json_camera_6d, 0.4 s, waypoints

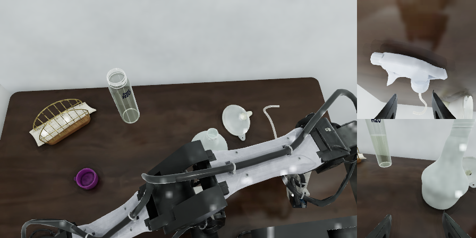R 36 162 662, -16 -78 60, 98 -19 2, 65. L 266 85 698, 10 11 99, -99 5 10, 45. Camera 720, -1 -43 -90
{"right": {"position": [0.036, 0.162, 0.662], "rotation": [-0.095, -0.598, -0.796, 0.982, -0.188, 0.024], "gripper": 0.065}, "left": {"position": [0.266, 0.085, 0.698], "rotation": [0.034, 0.993, -0.115, -0.994, 0.046, 0.099], "gripper": 0.045}}

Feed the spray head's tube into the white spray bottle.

{"right": {"position": [0.036, 0.162, 0.663], "rotation": [-0.094, -0.602, -0.793, 0.983, -0.185, 0.023], "gripper": 0.066}, "left": {"position": [0.264, 0.089, 0.716], "rotation": [0.029, 0.992, -0.120, -0.996, 0.039, 0.085], "gripper": 0.046}}
